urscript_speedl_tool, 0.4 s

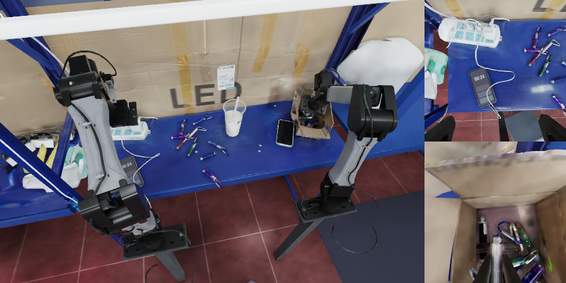R 444 749 778, 11 83 55, 95 7 -30, 13. L -285 506 474, -7 87 48, 99 -1 17, 92. Camera 815, 0 79 62, 100 1 0

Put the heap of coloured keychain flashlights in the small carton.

speedl(in_tool([-0.001, 0.001, 0.001, 0.00, 0.00, 0.00]), a=5) # right
rq_move(255) # right
speedl(in_tool([0.000, 0.000, 0.000, 0.00, 0.00, 0.00]), a=5) # left
rq_move(0) # left
